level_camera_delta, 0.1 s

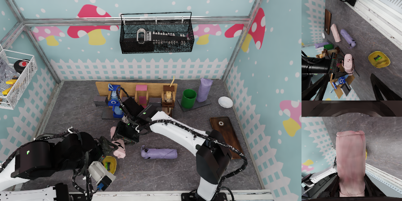R -146 707 323, -64 75 -15, 76 64 -9, 44. L -159 629 230, 51 78 35, -62 62 -47, 91. Camera 882, 0 79 61, 100 0 0

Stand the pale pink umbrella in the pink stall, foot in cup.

R500500500500500500456 L501498501500499497501
